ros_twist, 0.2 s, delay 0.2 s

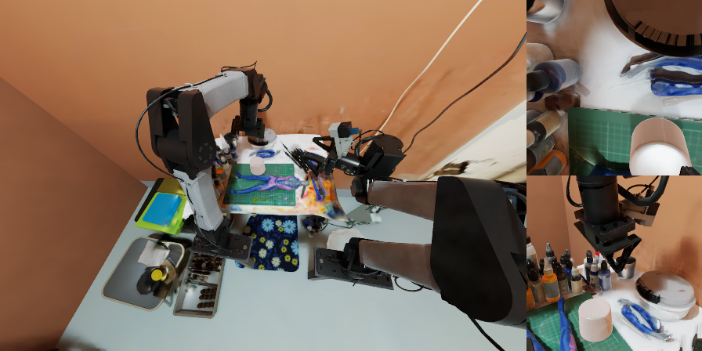R 288 -62 200, 43 90 -1, 90 -43 -1, 92. L 384 178 147, 19 23 -95, 13 -97 -20, 77. Camera -81 -1 548, 57 17 -80, 17 -98 -9

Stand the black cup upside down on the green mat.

right_twist: {linear: {x: 0.000, y: 0.000, z: 0.000}, angular: {x: 0.00, y: 0.00, z: 0.00}}
right_gripper: {position: 0.092}
left_twist: {linear: {x: 0.060, y: 0.044, z: -0.016}, angular: {x: 0.16, y: -0.30, z: 0.64}}
left_gripper: {position: 0.078}
